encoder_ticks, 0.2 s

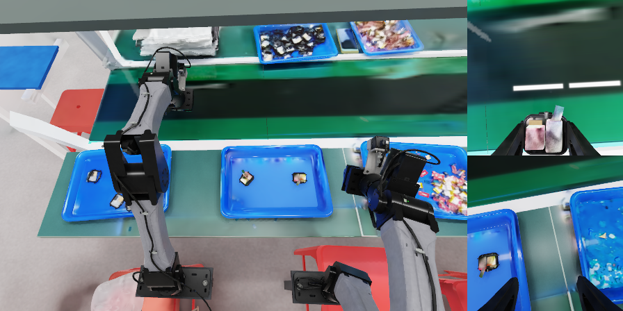R joints -19 58 43 -36 -5 -7, 277 -286 141, 62 -10 -78, -16 -99 -1, 62. L joints 3 128 114 -48 3 4, 550 237 100, 46 -2 -89, -5 -100 0, 44. Camera 6 18 772, 46 5 -89, 3 -100 -4
1835,2704,2535,1643,1986,1964,62,2079,3508,3350,1502,2080,2099,44

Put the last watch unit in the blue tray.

1835,2704,2535,1643,1986,1964,63,2054,3463,3263,1559,2070,2078,20
